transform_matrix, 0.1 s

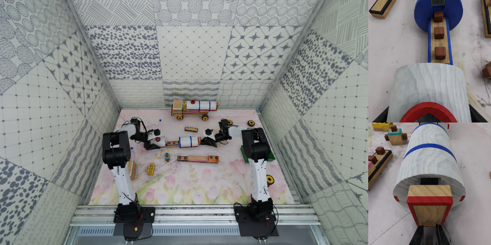R 420 -73 19, -6 90 -42, 100 7 0, 13. L 411 223 38, 10 -75 -65, -100 -9 -5, 76. Camera -112 59 894, 63 -1 -78, -1 -100 0
right matrix: -0.033 0.998 -0.060 0.420 0.422 0.069 0.904 -0.073 0.906 0.004 -0.423 0.019; gripper: 0.013
left matrix: 0.019 -0.995 0.097 0.411 -0.656 -0.086 -0.749 0.223 0.754 -0.049 -0.655 0.038; gripper: 0.076

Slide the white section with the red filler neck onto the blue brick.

right matrix: -0.032 0.998 -0.061 0.420 0.422 0.069 0.904 -0.073 0.906 0.004 -0.423 0.018; gripper: 0.012
left matrix: 0.053 -0.997 0.060 0.400 -0.634 -0.080 -0.769 0.218 0.771 0.003 -0.637 0.037; gripper: 0.035
